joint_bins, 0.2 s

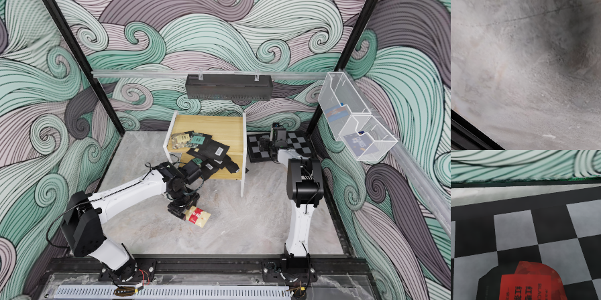R joints 0 123 85 1 3 2, 586 -310 89, 80 -4 -60, -5 -100 -1, 89. L joints -44 92 74 -69 10 -101, 186 83 119, -9 -14 -99, 84 -54 0, 59. Camera -133 -61 873, 65 0 -76, 0 -100 0

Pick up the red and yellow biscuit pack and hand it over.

128 128 128 128 129 128 255 128 128 128 128 128 128 157
